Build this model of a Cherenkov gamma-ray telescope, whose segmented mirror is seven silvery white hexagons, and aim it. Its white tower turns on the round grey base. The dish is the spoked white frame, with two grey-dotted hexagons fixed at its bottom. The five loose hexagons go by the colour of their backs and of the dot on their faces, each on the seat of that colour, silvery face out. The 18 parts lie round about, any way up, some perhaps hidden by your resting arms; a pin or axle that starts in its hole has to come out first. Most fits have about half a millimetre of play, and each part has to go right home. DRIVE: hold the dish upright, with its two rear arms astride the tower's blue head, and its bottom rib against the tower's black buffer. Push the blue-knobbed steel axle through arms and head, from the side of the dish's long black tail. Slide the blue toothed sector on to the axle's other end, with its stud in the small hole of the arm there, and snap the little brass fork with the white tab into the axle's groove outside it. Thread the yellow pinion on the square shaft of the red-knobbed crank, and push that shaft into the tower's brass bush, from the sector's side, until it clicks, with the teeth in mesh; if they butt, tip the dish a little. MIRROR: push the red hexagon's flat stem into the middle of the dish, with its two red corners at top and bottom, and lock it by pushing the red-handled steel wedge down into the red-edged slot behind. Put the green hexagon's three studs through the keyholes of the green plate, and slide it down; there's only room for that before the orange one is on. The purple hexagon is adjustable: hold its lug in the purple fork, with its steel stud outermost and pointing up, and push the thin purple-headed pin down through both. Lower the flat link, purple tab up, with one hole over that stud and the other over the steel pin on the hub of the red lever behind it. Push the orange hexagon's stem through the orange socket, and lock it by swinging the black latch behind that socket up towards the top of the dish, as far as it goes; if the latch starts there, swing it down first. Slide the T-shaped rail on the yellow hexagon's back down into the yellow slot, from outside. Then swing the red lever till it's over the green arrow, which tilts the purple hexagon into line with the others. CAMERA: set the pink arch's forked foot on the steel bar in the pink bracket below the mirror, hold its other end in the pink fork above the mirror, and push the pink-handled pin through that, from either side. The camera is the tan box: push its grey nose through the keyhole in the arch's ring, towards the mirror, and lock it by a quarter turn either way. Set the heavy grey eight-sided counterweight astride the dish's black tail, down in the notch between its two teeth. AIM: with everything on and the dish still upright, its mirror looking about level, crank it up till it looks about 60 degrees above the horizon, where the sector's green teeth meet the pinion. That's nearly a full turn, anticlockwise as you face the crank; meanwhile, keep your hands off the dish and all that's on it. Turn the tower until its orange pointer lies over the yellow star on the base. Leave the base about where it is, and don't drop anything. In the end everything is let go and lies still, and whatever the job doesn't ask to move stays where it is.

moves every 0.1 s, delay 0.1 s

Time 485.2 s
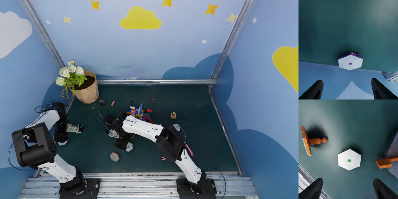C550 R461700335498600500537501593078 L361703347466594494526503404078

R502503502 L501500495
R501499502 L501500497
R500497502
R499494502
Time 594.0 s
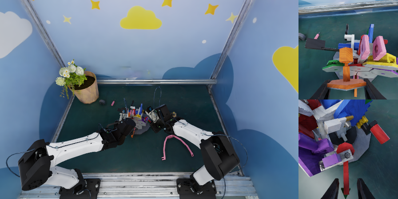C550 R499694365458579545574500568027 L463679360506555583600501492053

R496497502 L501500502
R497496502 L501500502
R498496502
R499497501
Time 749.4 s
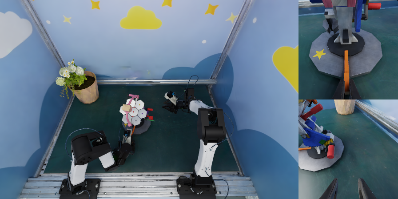C550 R519689398415543532536500593030 L466713355526534590596499472008

L496496501501521499493
L496496501502521499493
L497497501502520500493
L497498500501520500493
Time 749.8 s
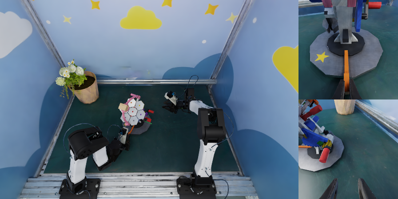C550 R519689398415543532536500593030 L462713356539534585591499459008

L497498500501520500493
L496499500501519500493
L497499500501519500493
L497499500501519500493
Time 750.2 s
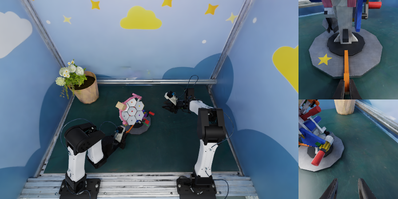C550 R519689398415543532536500593030 L458713358551535579584499446008

L497500500501519500493
L497501499500519500493
L497502499500520500493
L497503499499520500493
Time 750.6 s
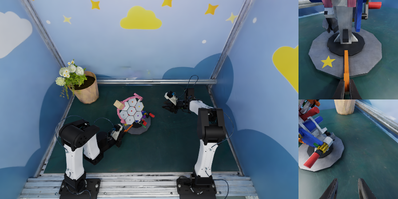C550 R519689398415543532536500593030 L455713360562534571576499435008

L496504499499521500493
L496505499498521501493
L495506500497521501493
L494507501496521501493
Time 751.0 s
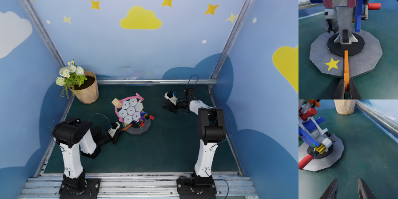C550 R519689398415543532536500593030 L452713363572533561565499424008

L495507502497521501493
L495506502496520501493
L496506502496518501493
L496506502496517501493
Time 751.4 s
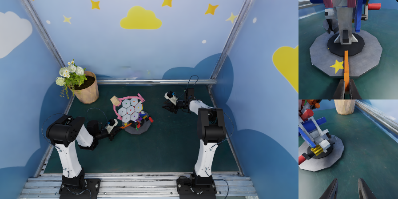C550 R519689398415543532536500593030 L449713367582533548551499414008

L497505502497514501493
L497504502497512501493
L498504501498510501493
L499503501498508500493
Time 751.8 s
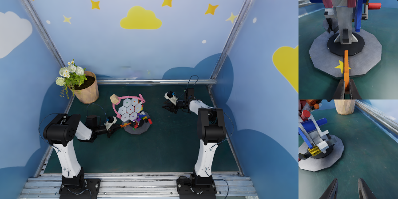C550 R519689398415543532536500593030 L447713370586534537540499408008

L499502502499507500493
L499502502499507499493
L499501503500506499493
L499500505500505499493
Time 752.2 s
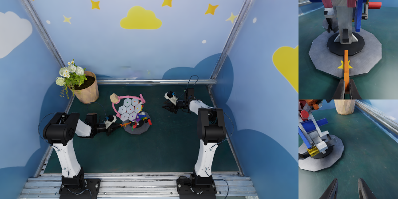C550 R519689398415543532536500593030 L447713372588535532534499406008

L499501503500503499493
L499500502
L500500502
hold
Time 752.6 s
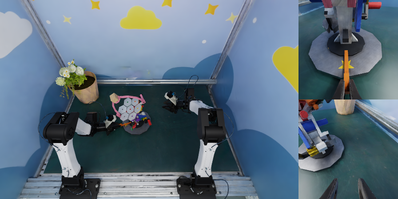C550 R519689398415543532536500593030 L446713372589535531533499406008

hold
hold
hold
hold
hold
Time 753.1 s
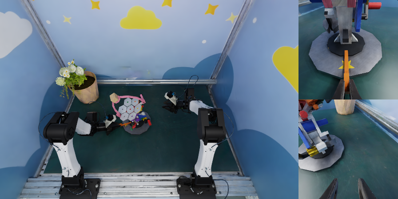C550 R519689398415543532536500593030 L446713372589534530532499405008

hold
hold
hold
L500501500500500500521
L500501500500500500521
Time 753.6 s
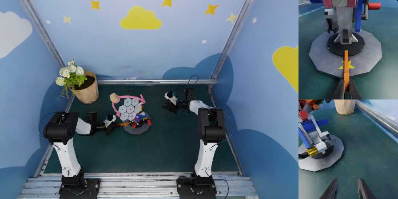C550 R519689398415543532536500593030 L446713372589534529531499405010

L500500500500500501517
L500498499
L500497500
L499497500
L499497500
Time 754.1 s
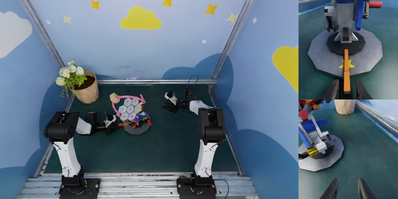C550 R519689398415543532536500593030 L446714372589534529532498405028

L500497500
L496495497
L492494494501501500500
L486493490
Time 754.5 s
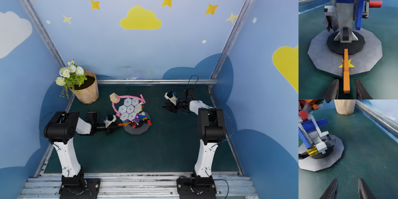C550 R519689398415543532536500593030 L446714372589535529532499405028

L482495486498502499500
L483495484498503498500
L492496484497504497500
L495495488499504497500
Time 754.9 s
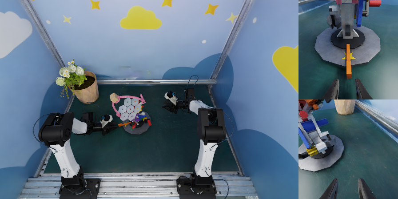C550 R519689398415543532536500593030 L439713371588537530533499406028

L496493492500503497500
L493491495501502497500
L492489497502501497500
L493488498502501497500
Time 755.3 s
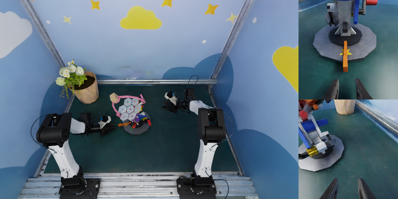C550 R519689398415543532536500593030 L438712369588537529532498405028

L494489498502502497500
L495490498501502496500
L497491498501502496500
L500493497500502496500
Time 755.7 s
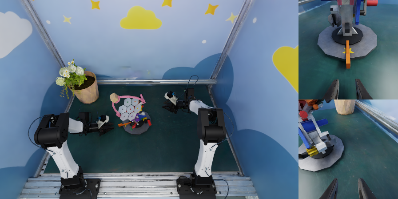C550 R519689398415543532536500593030 L435711369588537530533500406028

L501493497500502496500
L502492498501502496500
L502492498501502496500
L501492499501502496500
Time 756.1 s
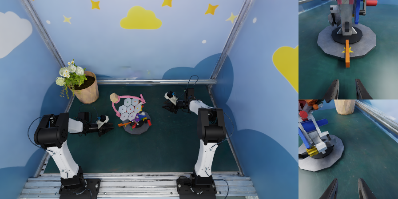C550 R519689398415543532536500593030 L435711369588537530533499405028

L501493499501501497500
L500495499
L500498499
hold
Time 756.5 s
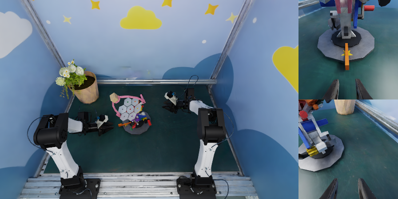C550 R519689398415543532536500593030 L435709369589534529531499405028

L500502499
L500502499
L500502499
L500502499
L500502499
L500502499
L500502499
L500502499
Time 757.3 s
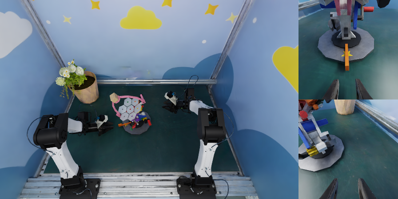C550 R519689398415543532536500593030 L435709369589534529531499405028

hold
hold
hold
hold
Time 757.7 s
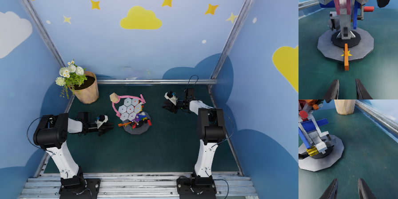C550 R519689398415543532536500593030 L435709369589534529531499405028

hold
hold
hold
hold
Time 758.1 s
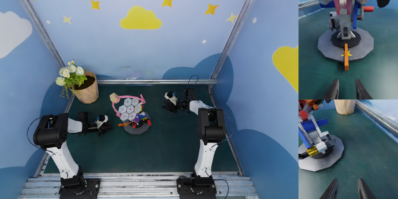C550 R519689398415543532536500593030 L435709369589534529531499405028

hold
hold
hold
hold
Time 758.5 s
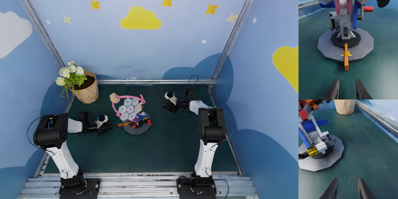C550 R519689398415543532536500593030 L435709369589534529531499405028

done
